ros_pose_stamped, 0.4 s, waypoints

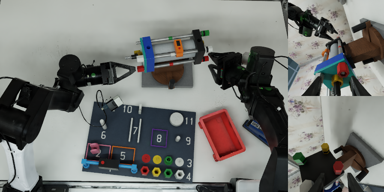R 404 -240 147, 68 50 -54, -57 -11 -81, 35. L 371 14 139, 17 -99 0, 40 7 -92, 46. Camera -23 -23 990, 34 0 -94, 1 -100 1
right_pose: {position: {x: 0.4038, y: -0.2396, z: 0.1468}, orientation: {x: -0.726, y: 0.493, z: -0.161, w: 0.451}}
right_gripper: {position: 0.0351}
left_pose: {position: {x: 0.3712, y: 0.0139, z: 0.1395}, orientation: {x: 0.087, y: 0.702, z: -0.677, w: 0.203}}
left_gripper: {position: 0.0457}

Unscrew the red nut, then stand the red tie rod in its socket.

right_pose: {position: {x: 0.4091, y: -0.2352, z: 0.1380}, orientation: {x: -0.723, y: 0.498, z: -0.163, w: 0.449}}
right_gripper: {position: 0.0356}
left_pose: {position: {x: 0.3758, y: 0.0132, z: 0.1291}, orientation: {x: 0.088, y: 0.706, z: -0.671, w: 0.210}}
left_gripper: {position: 0.0460}
